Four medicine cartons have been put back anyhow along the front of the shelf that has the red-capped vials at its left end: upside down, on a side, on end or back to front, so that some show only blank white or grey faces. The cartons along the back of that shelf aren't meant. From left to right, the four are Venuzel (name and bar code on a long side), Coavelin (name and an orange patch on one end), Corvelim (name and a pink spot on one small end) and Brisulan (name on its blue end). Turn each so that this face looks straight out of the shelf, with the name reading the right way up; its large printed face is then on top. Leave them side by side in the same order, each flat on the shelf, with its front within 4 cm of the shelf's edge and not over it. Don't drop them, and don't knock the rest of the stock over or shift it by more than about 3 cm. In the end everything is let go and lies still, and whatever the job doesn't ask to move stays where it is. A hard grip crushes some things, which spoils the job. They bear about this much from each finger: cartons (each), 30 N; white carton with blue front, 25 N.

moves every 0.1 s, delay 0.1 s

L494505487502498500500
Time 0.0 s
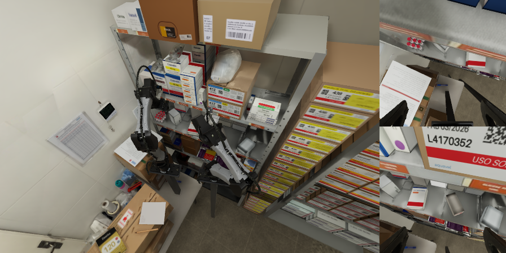C552 R510688399519554582598500478093 L436687437508589544598501480093

L487510475504495500500
L489508475505495500500
L492512482510491500500
L497522492515488501500
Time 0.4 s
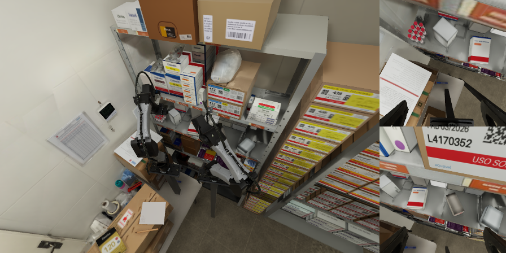C552 R510688399519554582598500478093 L433691430506589546599501484093

L497524497511488501500
L499523503513486501500
L500520510517483501500
L500525508515484500500
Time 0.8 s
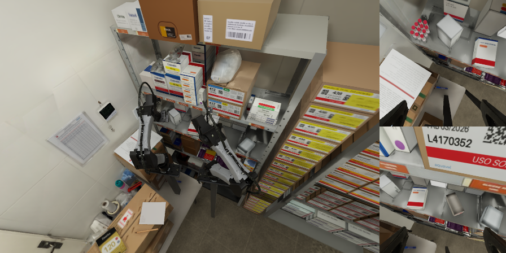C552 R510688399519554582598500478093 L434702426501585553600503493093

L501524511515481501500
L502522518517479502500
L504523518516480502500
L504523522516480502500
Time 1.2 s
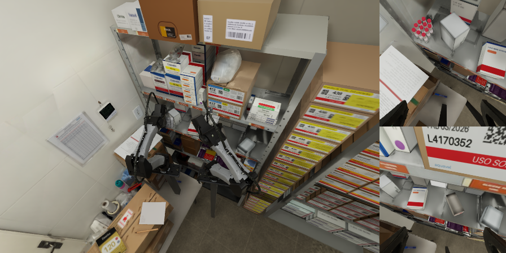C552 R510688399519554582598500478093 L438714426493580560600506505093

L503519527518479501500
L506520531518479501500
L504512525515483501500
R494498502498497501500 L504511526515484500500
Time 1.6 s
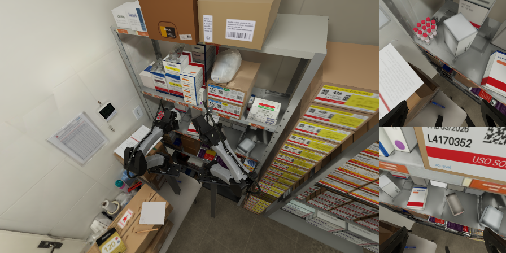C552 R510688399519554582598500478093 L441726431481574565598509519093

R487496504497493502500 L505512527516484500500
R481493506496490503500 L508520529516483500500
R485493505497492502500 L505514521512487500500
R484495505497490503500 L506510525513485500500
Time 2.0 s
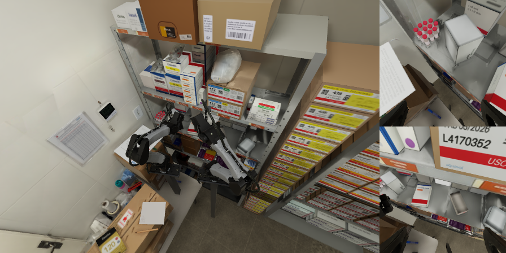C552 R507687400513558581599501484093 L444735437472568567595510530093

R482497505497488504500 L509506530515483499500
R478497507497485506500 L514513535514482501500
R473497509499483507500 L517508540515481500500
R471498510500481507500 L517498545517481499500
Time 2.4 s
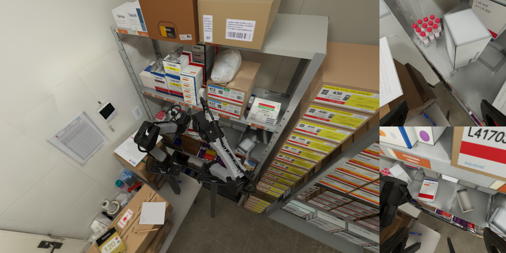C552 R503689401504562578600503493093 L448743444461564566590511542093

R470499510501480507500 L517495546517482499500
R477500508501485505500 L510493532513486500500
R471509510500484506500 L502500529510488502500
R464515512499483507500 L496505531508489503500
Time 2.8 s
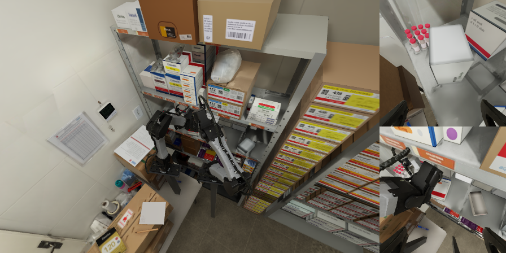C552 R497689402489563577599509507093 L454745457453558567583504556093

R466515513499484507500 L495507530507491503500
R473521511503486509500 L494502520505493503500
R480524509507488511500 L493495509505495502500
R485527506509489512500 L495492505504497502500
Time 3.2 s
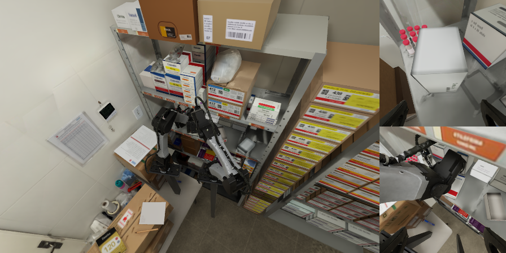C552 R489698405476566571597515519093 L455749464448555566580503560093

R486513506510490511500 L495493504503497502500
R486503508512491510500 L495494503502497503500
R487500508512492509500 L495494502502497503500
R490504506510493507500 L495495502501497503500
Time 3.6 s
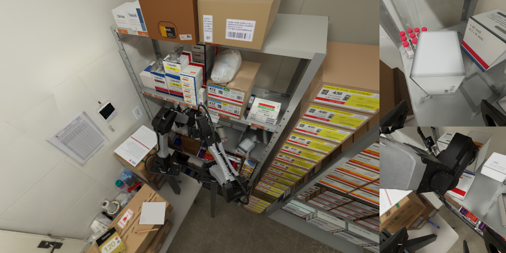C552 R488708405466560572594522526093 L455748465448553567579501561093

R493502504509494506500 L495499500500498502500
R493498505509495505500 L496501499
R494498504508495504500 L498503498
R494499504507495504500 L499503498
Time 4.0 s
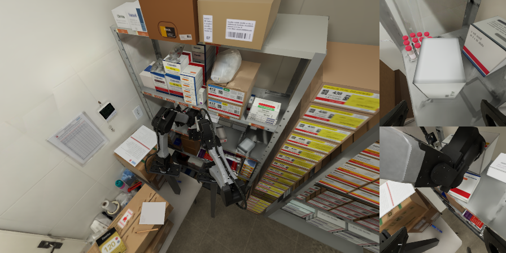C552 R487711405461556573592525530093 L454747465446552566578501563093

R496500503507496503500 L500502498
R496500503507496503500
R495497502506496503500
R496494503506497502500
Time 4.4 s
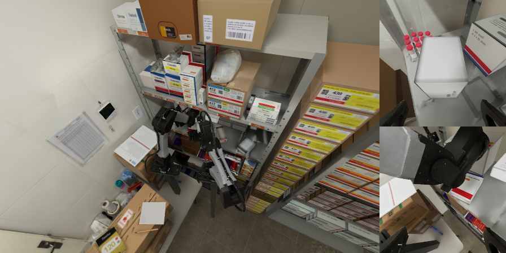C552 R487714405458553574591526532093 L454747465445552566578502563093

R496492503505497502500
R497493503505498501500
R497494502504498501500
R497495502504498501500
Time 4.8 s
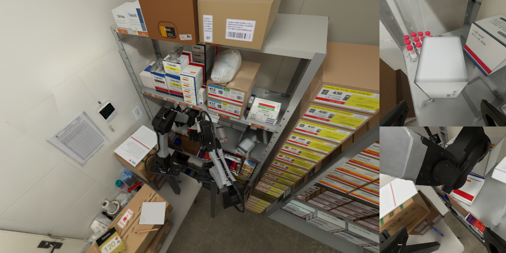C552 R486713406457552574590527534093 L454747465445552566578502563093

R498496501503499501500
R498497501
R499498501
hold
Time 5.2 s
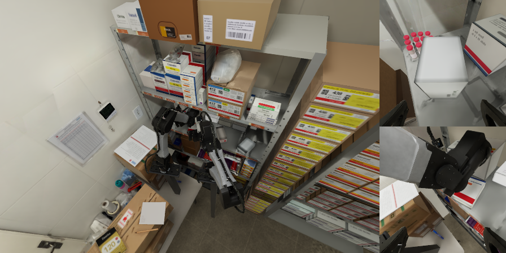C552 R486712406456549575590526536093 L454747465445552566578502563093

hold
hold
hold
L496501503501501500500
L491501506
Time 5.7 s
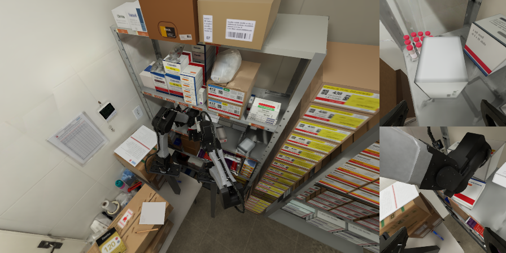C552 R486712406456548575590526536093 L453747465445552566578502563093

L488504512
L486506519
L487509523
L488515523
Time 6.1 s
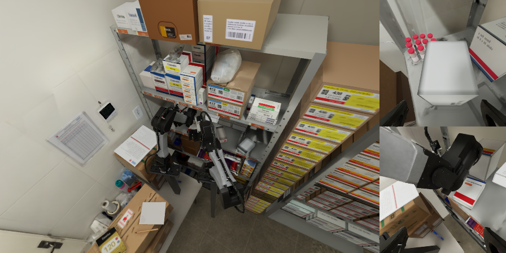C552 R486712406456548575590526536093 L449748468444551566577502564093

L489517523500503499495
L490516523501503499495
L494510518501503499492
L499505513501503499492
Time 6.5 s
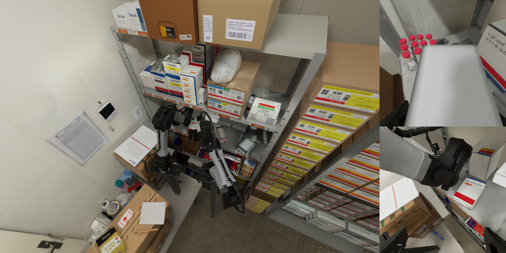C552 R486712406456548575590526536093 L444753473444551565577503564088

L503501509501503499492
L503501507501502499492
L502501506501502499492
L502502506501502499492
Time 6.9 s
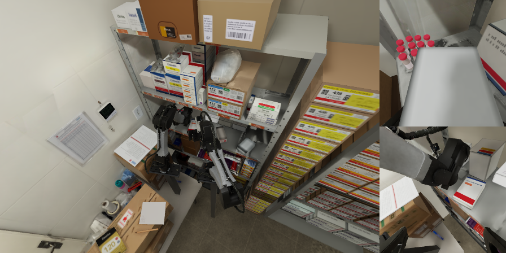C552 R486712406456549575590526536093 L444754474445551566578502563076

L501502505501501499492
L500501504500500499492
L500500502500500500492
L500499502500500500492
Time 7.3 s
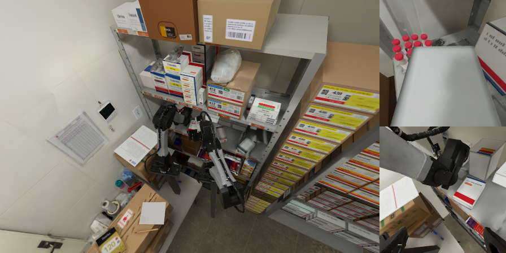C552 R486712406456549575590526536093 L444755475446551567578502562065

L500498502501500500493
L500498502501500500494
R498505502500497500500 L500486501501500499495
R496509504500495500500 L500475500500500499506
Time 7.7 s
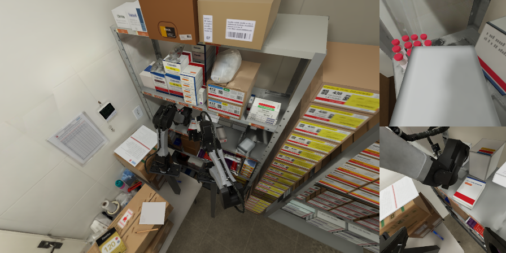C552 R486712406456549575590526536093 L444755475446551567578502562063

R494514506500493500500 L501470486500505494500
R492515508502490500500 L501465472500509488500
R492507507504491500500 L501472472500508489500
R491506507505490501500 L502486467498510487500
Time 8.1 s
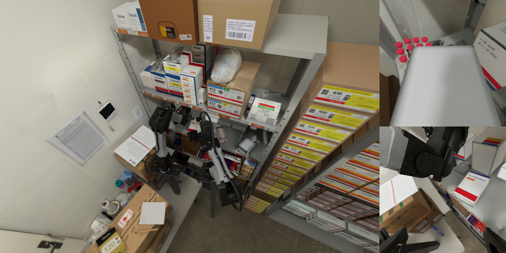C552 R485719408453552571588528538093 L444747472453555569581496558063

R490505507507488502500 L504499463496513486500
R491510507507487502500 L503504453495516483500
R490513506506485502500 L506497456498517480500
R489510505508484503500 L511492463499517479500
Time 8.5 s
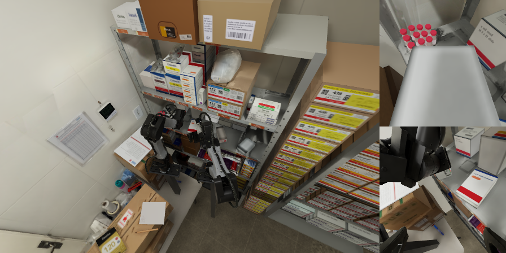C552 R483724409447552567585528545093 L443746459469563571586486549063

R490508505509484503500 L513492465498518478500
R491507503510484503500 L514493466496518479500
R491506503511484503500 L514494465495519479500
R492504506510484504500 L516495465493520479500
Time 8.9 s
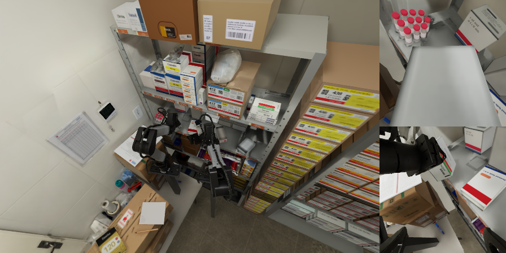C552 R482731410439550561579529554093 L444742450493567574587467537063

R494503509510484504500 L517497465491520480500
R497502508510484504500 L519498465490521480500
R499501504510484503500 L521499464490522480500
R498500502511484503500 L523499465490523479500
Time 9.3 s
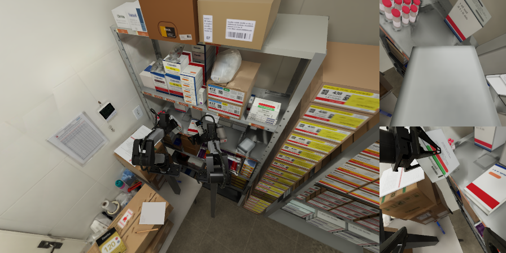C552 R482737413431548554572531562093 L445739442516570570584453528063

R496499502511484502500 L525497467491523478500
R490499505509487502500 L527497470492523478500
R486497508509490502500 L529495474495522477500
R488491509509493502500 L526493482498518482500
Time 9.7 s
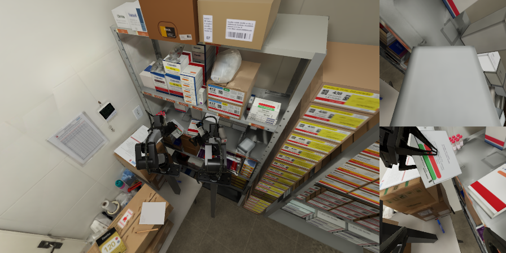C552 R482741413426546548564531570093 L448740434540571558577440521063

R491489507508494502500 L524494485499516483500
R495489504506496502500 L522495486500515484500
R496490502505497502500 L520497487500513485500
R496490502504497502500 L517497488501511487500
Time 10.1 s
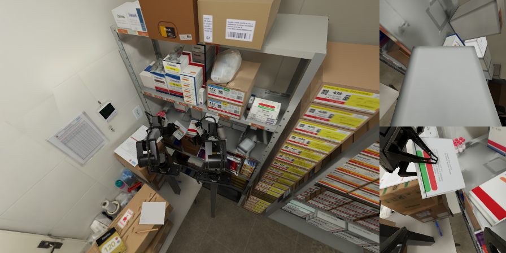C552 R481741415424544548563528573093 L452741431556566550569429515063

R496491501504497502500 L517498488501510488500
R496492500503497502500 L515499488501509488500
R497494501502498501500 L515500489501509488500
R498495501 L514500489501509488500
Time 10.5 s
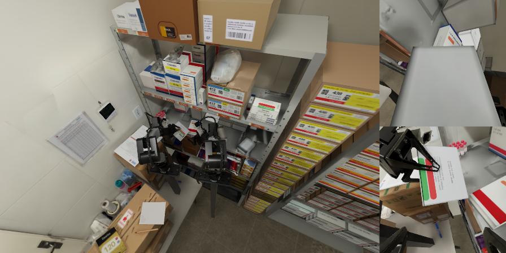C552 R480740415423542548561527575093 L455742429565561545563424512063

R499497501 L513498491502508490500
L510496493502506492500
L509495494503505494500
L507495495503504495500
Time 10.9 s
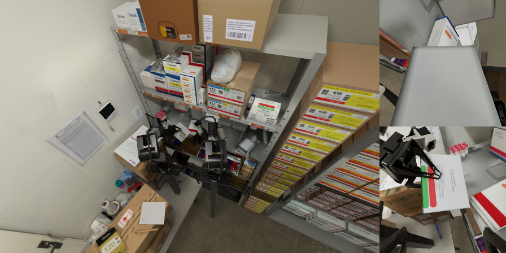C552 R479739416422541547560527575093 L457742428571558541559420510063

L507496495502503496500
L506496495502503496500
L505497495501502497500
L504496497502502498500
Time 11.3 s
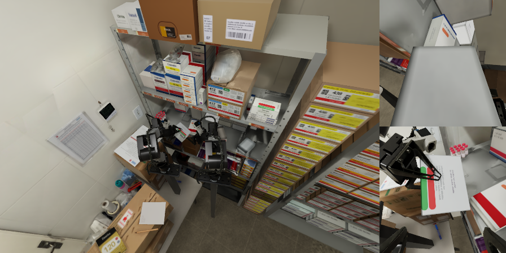C552 R479739416422541547560526576093 L458742427573556540557419508063

L502497499
L501498500
hold
hold
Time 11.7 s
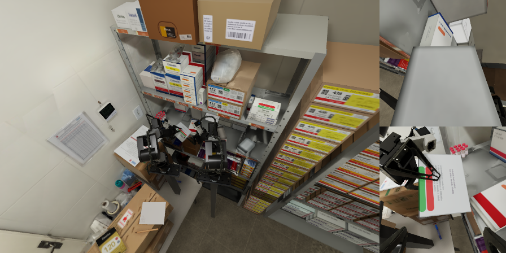C552 R479739416422541547560526576093 L459741427574554540556418506063

hold
R498501504501500500500
R496501508502501500500
R493502510
R493504512
R493504512501502500500
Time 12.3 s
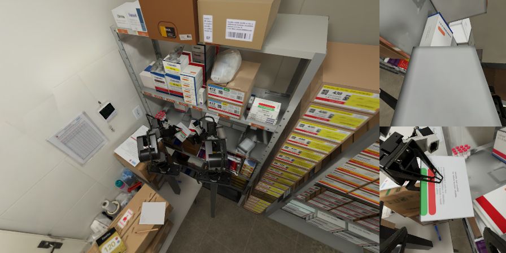C552 R477739416421541546558525577093 L459741427574554540556418506063

R494505512
R495505512500502500500
R496505513
R499504516500503500500
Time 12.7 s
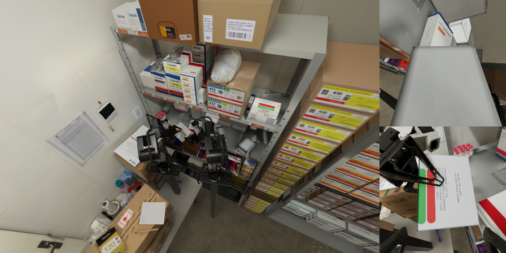C552 R474741418421541545557525578093 L459741427574554540556418506063

R500504518501504500500
R496502514501503501500
R491501509501500502500
R486502507499497504500
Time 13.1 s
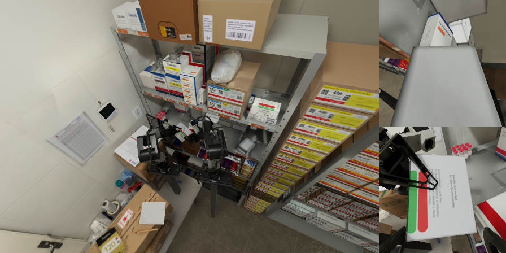C552 R473742420421541545557525578093 L459741427574554540556418506063

R485504508498496505500
R484505508497494506500
R484504506497494507500
R486501505498494507500
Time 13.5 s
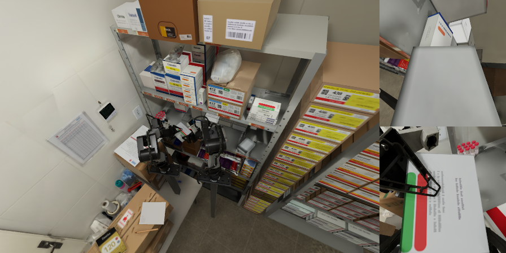C552 R468745422417540540553529580093 L459741427574554540556418506063

R489501504498495506500
R491501503498496505500
R492503503497497504500
R492505502496497503500
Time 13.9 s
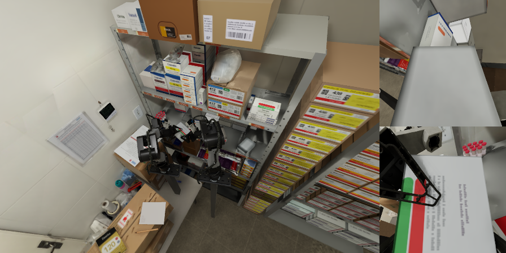C552 R465745423414537535548533582093 L459741427574554540556418506063

R493506502496497503500
R495504501497498502495
R496503500498499502495
R497502500498500502492
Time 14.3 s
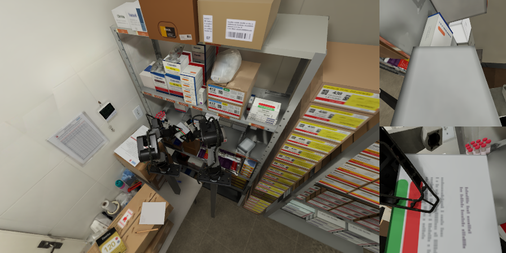C552 R463747424413537533545535582090 L459741427574554540556418506063

R498502500498500502492
R499503500498500502492
R499503501498500501494
R499503501498500501495
